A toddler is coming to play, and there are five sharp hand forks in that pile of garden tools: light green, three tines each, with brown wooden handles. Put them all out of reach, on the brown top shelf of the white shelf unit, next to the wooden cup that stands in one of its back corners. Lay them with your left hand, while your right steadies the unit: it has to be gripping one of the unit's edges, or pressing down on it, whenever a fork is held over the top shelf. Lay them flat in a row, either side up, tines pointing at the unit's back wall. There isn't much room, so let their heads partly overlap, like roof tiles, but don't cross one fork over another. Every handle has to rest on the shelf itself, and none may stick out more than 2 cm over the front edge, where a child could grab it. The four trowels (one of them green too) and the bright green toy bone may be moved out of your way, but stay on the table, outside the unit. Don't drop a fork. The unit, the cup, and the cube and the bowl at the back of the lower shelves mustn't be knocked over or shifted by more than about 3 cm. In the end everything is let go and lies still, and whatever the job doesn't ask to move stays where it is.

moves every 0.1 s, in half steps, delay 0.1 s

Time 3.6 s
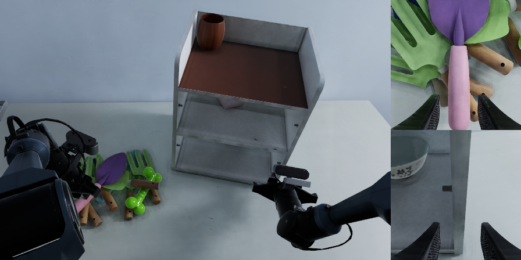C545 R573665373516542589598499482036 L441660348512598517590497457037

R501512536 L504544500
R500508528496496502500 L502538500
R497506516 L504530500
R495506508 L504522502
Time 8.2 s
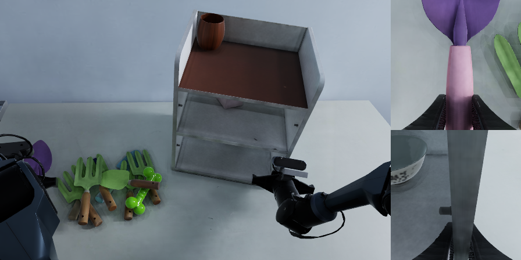C545 R573667379515544589599500483011 L407670349494596529597499523024

L494560503504486498490
L496548504502494498490
L496538502
L498526498500498500516
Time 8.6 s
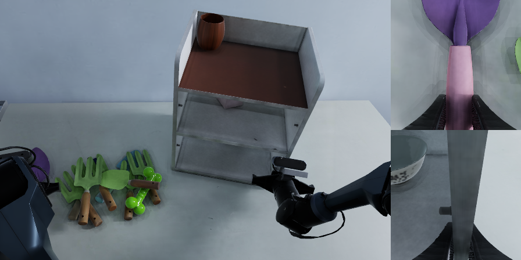C545 R573667379515544589599500483011 L406678350493595530595498531024

L500518496500498500516
L502516496500498500513
L502516496
L504514496
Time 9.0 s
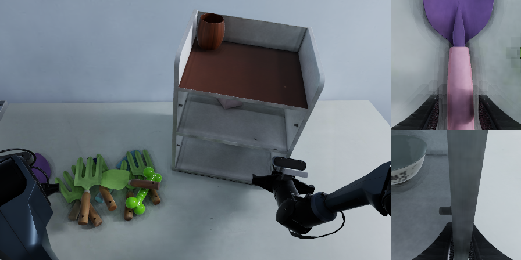C545 R573667379515544589599500483011 L406679350492595531595498531039

L504514496
L504514496
L502510496
L502504498
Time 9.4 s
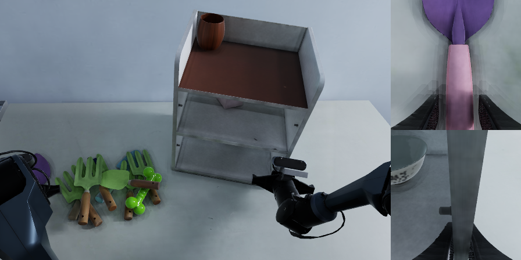C545 R573667379515544589599500483011 L406680350492595531595498532039

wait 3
L500488500
L500476500
L500454500
L500432500
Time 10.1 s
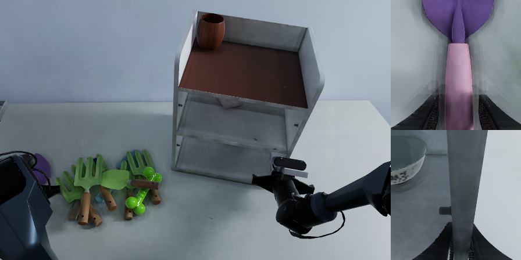C545 R573667379515544589599500483011 L406680350492595531595497532039

L496422502505498514500
L494422501508496529500
L494418501517494542500
L498414502522494548500
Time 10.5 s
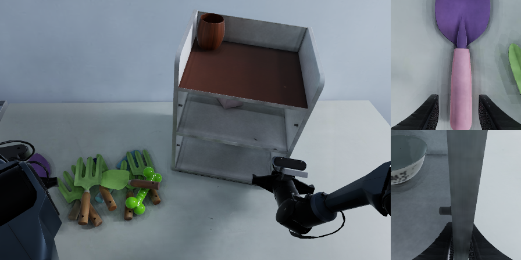C545 R573667379515544589599500483011 L406669349484593533594504535039

L524414496534496547506
L549416490542500544506
L584440481549510532505
L606462477552518521500
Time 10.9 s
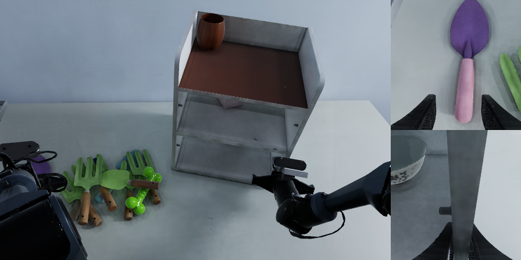C545 R573667379515544589599500483011 L411657346461579547590520539045

L598480478545522512500
L579490487534522501500
L589498488533532495500
L594510486525536490500
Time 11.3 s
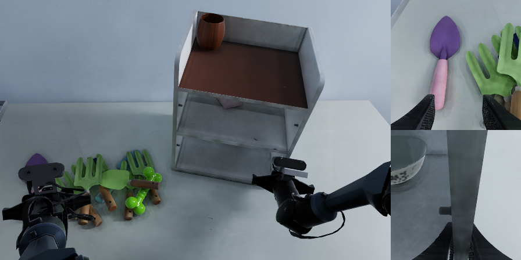C545 R573667379515544589599500483011 L427656341463565567592517535046

L592520484519536488500
L567516490511528489500
L549510494507522493500
L528504498504514496500
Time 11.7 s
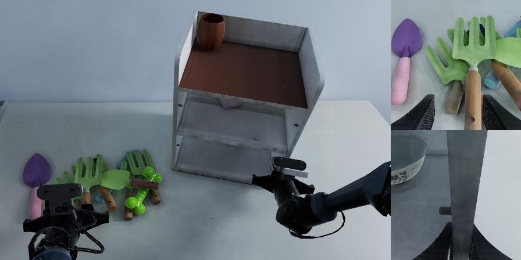C545 R573667379515544589599500483011 L439659338479560577598509519046

L514500499502508498500
L506500501
L504500500
hold
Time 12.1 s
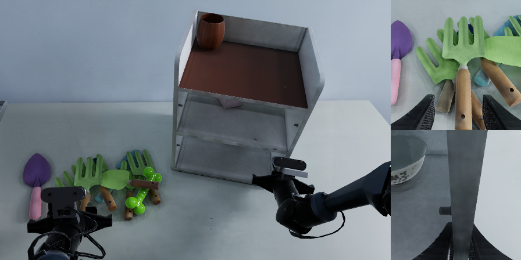C545 R573667379515544589599500483011 L442660338483559579599508515046

hold
hold
hold
hold
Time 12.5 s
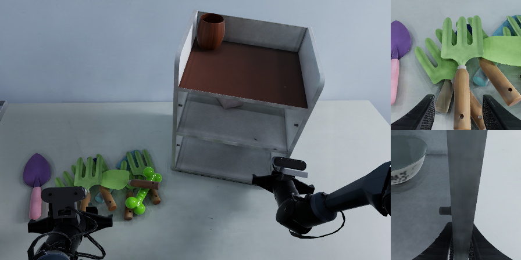C545 R573667379515544589599500483011 L442660338484559579599508515046

hold
L499508512502502500492
L498518520504502498492
L495530530506502501490
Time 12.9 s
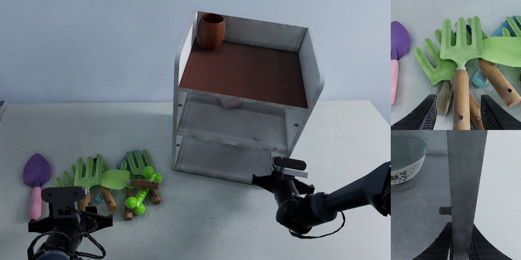C545 R573667379515544589599500483011 L442660338484559579599507514041

L495538536506502499494
L493540532506502501500
L494538526506502501500
L494530522506502503500
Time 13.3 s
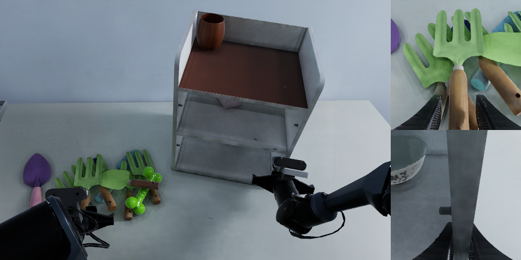C545 R573667379515544589599500483011 L441668343487558580599503513034

L496526518
L497518512
L497512510
L497506506502500504467
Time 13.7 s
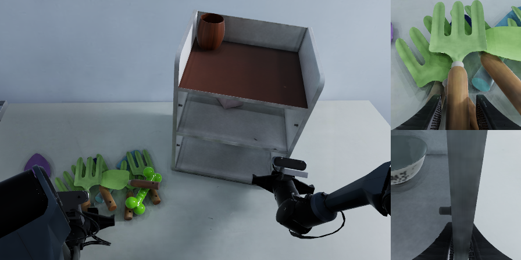C545 R573667379515544589599500483011 L441673345488557581599503513034

L497502506502500504467
L498500504500500504481
L500500502500500502481
L500500502500500502481
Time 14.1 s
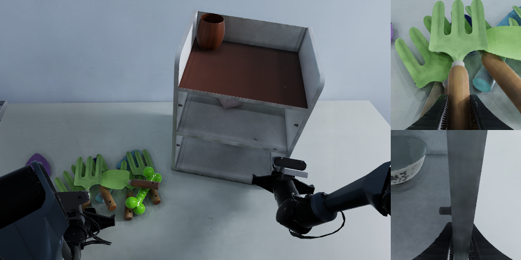C545 R573667379515544589599500483011 L441673345487556582599503513021

L500490502
L500480502
L498462500
L500448500
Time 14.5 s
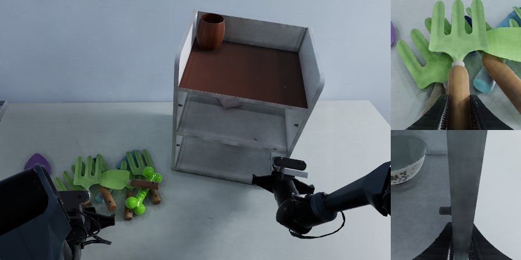C545 R573667379515544589599500483011 L441672345486556581599504514021

L502438496
L503432494
L501438492
L497446492
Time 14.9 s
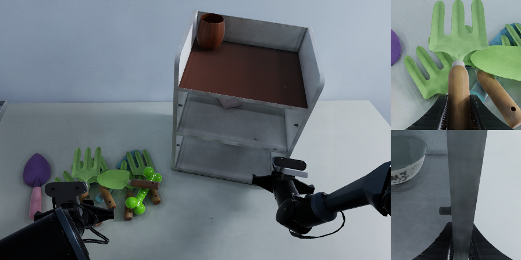C545 R573667379515544589599500483011 L442662345488556582599504512021

L495460494
L492468495
L490480497
L490486499
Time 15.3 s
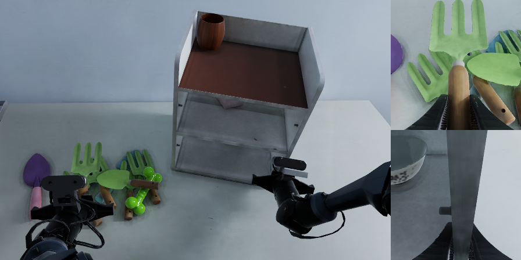C545 R573667379515544589599500483011 L443656344489557582599503511021

L490490501
L488490501
L490488501
L490488501
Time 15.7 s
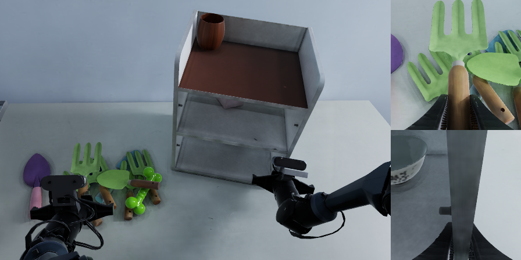C545 R573667379515544589599500483011 L443656344489557581599503512021

L492492501
L494496499
L496498500
hold
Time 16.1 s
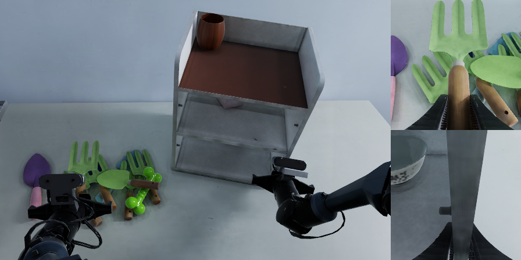C545 R573667379515544589599500483011 L442655344487556582599504513021

hold
hold
L508478501506498503490
L516458499510498503490
L548434500518502502490
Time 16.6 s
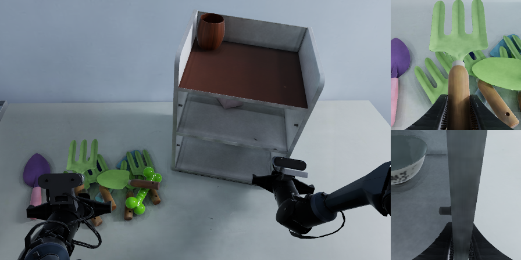C545 R573667379515544589599500483011 L441652344485554583599506514021

L580422499522508500490
L611418497525518494490
L625422495523524486490
L633424493518530479490
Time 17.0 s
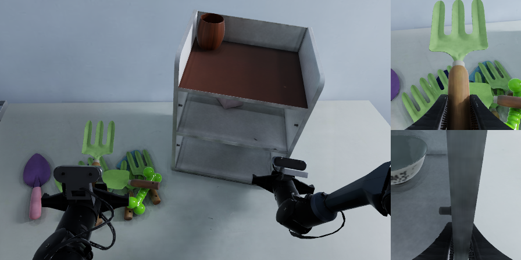C545 R573667379515544589599500483011 L455638344491542590600506507021

L635420493514534479490
L633416495506534476490
L633414495500534478490
L635416493492532479490
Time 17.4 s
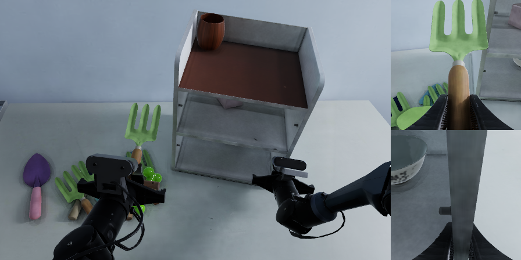C545 R573667379515544589599500483011 L478624344515533593599496486021

L635418492487532485490
L637426494483526490490
L637430494480524496490
L639432500480516500490
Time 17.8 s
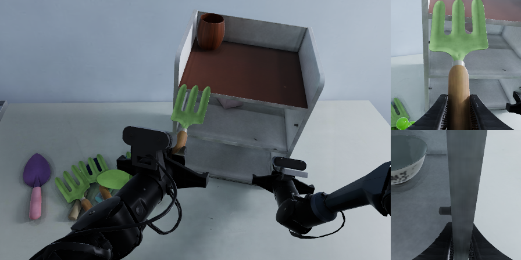C545 R573667379515544589599500483011 L501607343535534587594484469021

L640432506480510504490
L639442522479502508490
L635448538479496512490
L628462555481490516490
